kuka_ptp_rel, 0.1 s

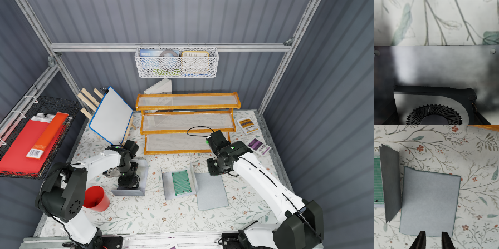R joints 26 79 68 -66 4 14, 255 -192 165, 24 4 -97, 20 -98 1, 17. L joints -18 102 59 -48 0 -105, 277 211 18, -1 0 -100, 100 -7 -1, 69. Camera -79 -46 880, 63 -3 -77, -3 -100 1

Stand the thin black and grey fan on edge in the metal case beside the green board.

R: GRIP(18.0)
L: PTP_REL {A1 -0.15, A2 -0.87, A3 2.39, A4 -3.40, A5 -0.05, A6 6.77}
L: GRIP(63.0)
